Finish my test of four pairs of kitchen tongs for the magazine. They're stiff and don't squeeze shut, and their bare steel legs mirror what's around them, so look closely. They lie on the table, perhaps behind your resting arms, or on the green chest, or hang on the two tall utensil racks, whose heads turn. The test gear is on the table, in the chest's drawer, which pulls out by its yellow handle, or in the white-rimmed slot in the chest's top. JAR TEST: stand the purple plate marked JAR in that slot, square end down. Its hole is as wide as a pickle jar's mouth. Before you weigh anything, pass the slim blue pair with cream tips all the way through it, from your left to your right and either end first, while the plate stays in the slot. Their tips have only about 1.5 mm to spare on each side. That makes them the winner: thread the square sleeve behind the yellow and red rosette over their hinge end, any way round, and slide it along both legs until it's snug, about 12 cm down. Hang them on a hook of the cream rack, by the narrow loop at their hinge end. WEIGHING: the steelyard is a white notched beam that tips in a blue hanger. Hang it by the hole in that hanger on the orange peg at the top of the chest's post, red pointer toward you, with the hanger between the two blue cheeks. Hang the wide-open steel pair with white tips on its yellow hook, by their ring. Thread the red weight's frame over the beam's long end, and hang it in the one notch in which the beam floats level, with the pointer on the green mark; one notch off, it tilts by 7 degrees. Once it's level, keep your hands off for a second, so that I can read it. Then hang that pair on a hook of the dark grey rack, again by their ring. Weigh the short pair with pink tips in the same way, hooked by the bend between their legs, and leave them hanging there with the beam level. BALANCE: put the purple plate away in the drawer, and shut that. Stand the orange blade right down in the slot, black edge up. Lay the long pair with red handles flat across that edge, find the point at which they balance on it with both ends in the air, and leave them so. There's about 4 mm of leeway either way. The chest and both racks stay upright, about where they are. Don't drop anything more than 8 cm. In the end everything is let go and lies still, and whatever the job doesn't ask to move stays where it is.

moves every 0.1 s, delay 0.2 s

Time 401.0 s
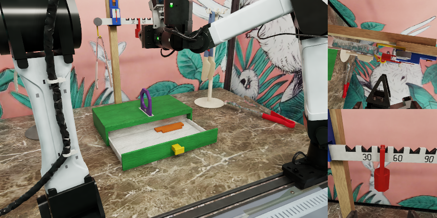C523 R486519458450500587587502550048 L440513432550518585500402521048

hold
hold
hold
hold
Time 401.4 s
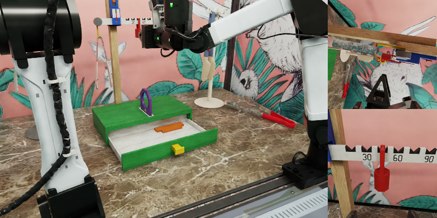C523 R486519458450500587587502550048 L440513432550518585500402521048

R500509498494500496487
R499518495487500493487
R499526492482500489492
R499533488479499487500
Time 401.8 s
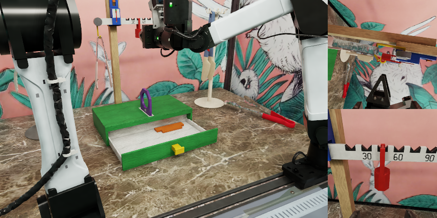C523 R486519458450503587587503550039 L440513432550518585500402521048

R501539485477499485500
R502544484476498484500
R503548483475499482500
R504551482475499482500
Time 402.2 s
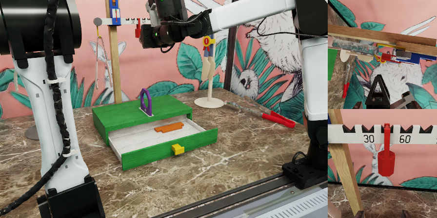C523 R485523456451522584587505550035 L440513432550518585501402521048

R506550480475499481500
R508549479475498482500
R509546478475499482500
R510545478475499482500
